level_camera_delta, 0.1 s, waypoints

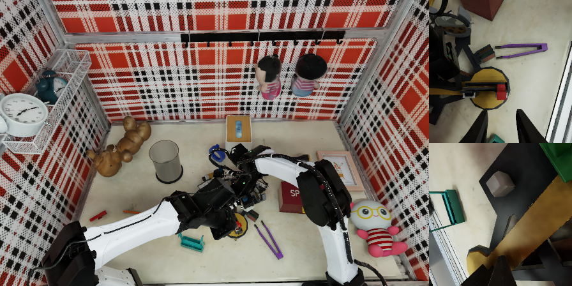R 43 839 403, -46 82 -34, 49 56 67, 0. L 43 753 307, 50 84 19, 35 0 -94, 30. Camera 898, -1 77 64, 100 1 0

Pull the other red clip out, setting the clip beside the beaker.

R507514501503499495500 L511524504500500501501
